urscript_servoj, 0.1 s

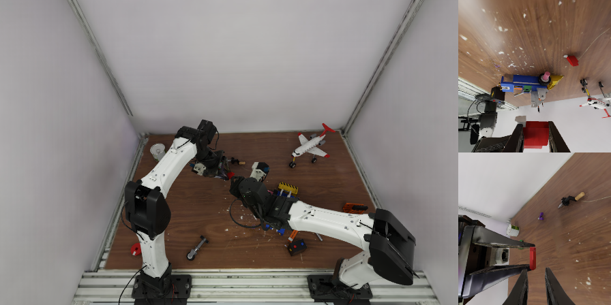R joints 58 89 60 1 29 71, 309 41 209, 81 40 -43, -8 -65 -76, 22. L joints -23 111 108 -77 31 -100, 342 75 195, -5 -53 -84, 97 -23 8, 26. Camera -110 37 879, 64 3 -77, 1 -100 -4
servoj([1.0142, 1.5547, 1.0541, 0.0143, 0.5008, 1.2446]) # right
rq_move(196) # right
servoj([-0.3958, 1.9291, 1.8813, -1.3378, 0.5419, -1.7502]) # left
rq_move(184) # left

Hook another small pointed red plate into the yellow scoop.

servoj([1.0044, 1.5548, 1.0614, 0.0286, 0.4892, 1.2475]) # right
rq_move(199) # right
rq_move(211) # left
